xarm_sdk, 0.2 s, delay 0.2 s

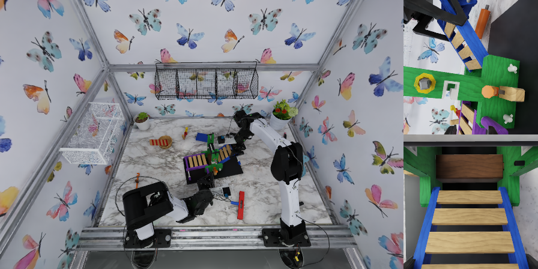R 397 -85 110, -9 42 -90, 98 19 -1, 83. L 251 19 99, 91 -35 -22, -31 -20 -93, 26. Camera -117 68 881, 63 0 -78, -1 -100 0
right.set_servo_cartesian([396.5, -84.9, 109.6, -179.4, -25.5, 100.7])
right.set_gripper_position(742)
left.set_servo_cartesian([251.0, 18.7, 98.6, -103.5, -16.9, -107.2])
left.set_gripper_position(235)

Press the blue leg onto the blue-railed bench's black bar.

right.set_servo_cartesian([400.3, -89.9, 102.6, -180.9, -37.5, 102.4])
right.set_gripper_position(374)
left.set_servo_cartesian([251.1, 19.0, 98.7, -103.5, -16.8, -107.1])
left.set_gripper_position(236)
